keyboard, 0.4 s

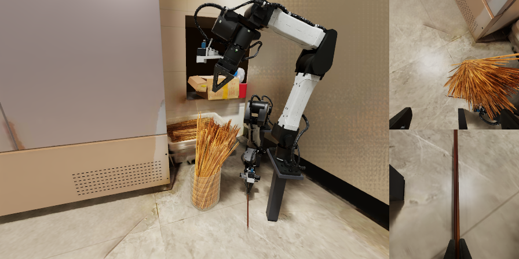R 276 623 737, -20 73 -65, -96 -2 27, 5. L 76 76 630, -45 89 8, 18 0 98, 94. Camera 681, 0 35 94, 100 0 0

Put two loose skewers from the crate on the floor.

R> a7 f7 s51 k2 q1 j1 x4
